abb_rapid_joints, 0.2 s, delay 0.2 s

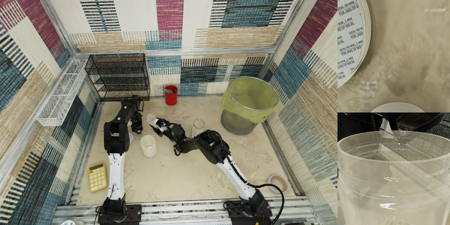R joints 42 148 87 65 -9 -18, 471 151 83, 63 77 7, 72 -62 31, 54. L joints -6 141 123 -71 0 -107, 477 260 17, 1 0 -100, 98 20 1, 75. Camera -109 59 905, 62 0 -78, -3 -100 -2
T_ROB_R: MoveAbsJ [42.0,148.2,87.5,65.4,-8.8,-18.4], vmax, fine, tool0;
T_ROB_R: g_MoveTo 53.6;
T_ROB_L: MoveAbsJ [-5.8,140.5,122.9,-71.2,0.0,-107.3], vmax, fine, tool0;
T_ROB_L: g_MoveTo 75.4;

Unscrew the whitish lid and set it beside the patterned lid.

T_ROB_R: MoveAbsJ [42.0,134.4,77.0,53.6,-8.6,-37.2], vmax, fine, tool0;
T_ROB_R: g_MoveTo 13.0;
T_ROB_L: MoveAbsJ [-5.3,137.6,127.8,-78.8,0.2,-98.0], vmax, fine, tool0;
T_ROB_L: g_MoveTo 76.4;
